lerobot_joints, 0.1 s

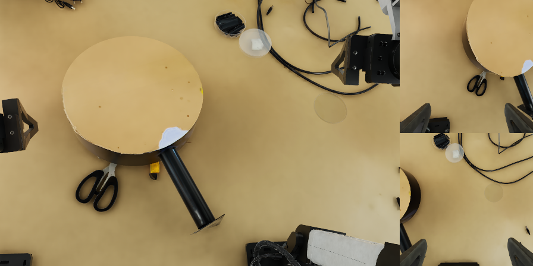R joints -12 78 99 -85 -5 -10, 277 -355 319, 46 0 -89, -1 -100 0, 94. L joints -29 59 69 -74 -1 -34, 194 205 242, 40 -20 -89, 4 -97 24, 87. Camera -8 -16 712, 39 -15 -91, -5 -99 14
{"right_j1.pos": -12.1, "right_j2.pos": 77.9, "right_j3.pos": 99.3, "right_j4.pos": -84.5, "right_j5.pos": -5.4, "right_j6.pos": -10.4, "right_grip.pos": 100, "left_j1.pos": -29.2, "left_j2.pos": 58.8, "left_j3.pos": 69.1, "left_j4.pos": -73.8, "left_j5.pos": -1.1, "left_j6.pos": -34.4, "left_grip.pos": 93}

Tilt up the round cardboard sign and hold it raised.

{"right_j1.pos": -12.1, "right_j2.pos": 77.9, "right_j3.pos": 99.3, "right_j4.pos": -84.5, "right_j5.pos": -5.4, "right_j6.pos": -10.4, "right_grip.pos": 100, "left_j1.pos": -41.2, "left_j2.pos": 56.4, "left_j3.pos": 63.8, "left_j4.pos": -67.5, "left_j5.pos": -6.0, "left_j6.pos": -52.4, "left_grip.pos": 92}
